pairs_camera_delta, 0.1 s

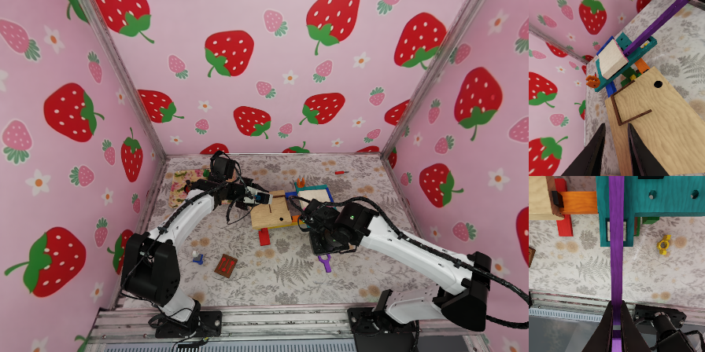R 179 219 731, -3 46 89, 99 -12 9, 11. L -1 70 809, 80 16 57, -18 98 -3, 30. Camera 893, 0 -63 -78

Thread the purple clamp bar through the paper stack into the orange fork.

R: position x=-1 y=-2 z=+3 rotation rx=+0.1 ry=+0.1 rz=+0.0 grip=-11 | L: position x=+0 y=+0 z=+0 rotation rx=+0.1 ry=+0.0 rz=+0.1 grip=-1
